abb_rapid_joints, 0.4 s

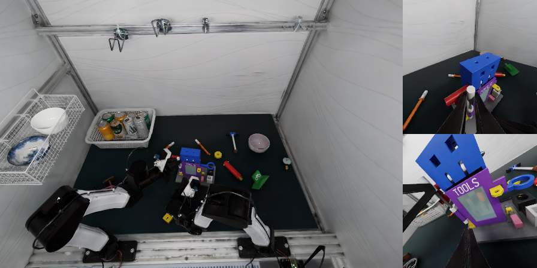R joints 73 119 42 61 72 47, 264 15 83, 100 1 -9, -4 -86 -52, 0. L joints -34 84 26 48 17 3, 313 44 166, 63 -76 -15, -77 -64 0, 11. Camera -138 -58 879, 65 -1 -76, -2 -100 -1
T_ROB_R: MoveAbsJ [72.5,119.1,42.0,60.8,71.8,47.0], vmax, fine, tool0;
T_ROB_R: g_MoveTo 0.0;
T_ROB_L: MoveAbsJ [-33.9,83.6,26.4,48.3,16.7,3.1], vmax, fine, tool0;
T_ROB_L: g_MoveTo 11.1;

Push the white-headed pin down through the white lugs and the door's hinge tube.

T_ROB_R: MoveAbsJ [72.9,119.8,42.1,61.6,72.8,45.8], vmax, fine, tool0;
T_ROB_L: MoveAbsJ [-34.1,84.5,26.4,48.3,16.1,3.1], vmax, fine, tool0;
T_ROB_L: g_MoveTo 6.3;
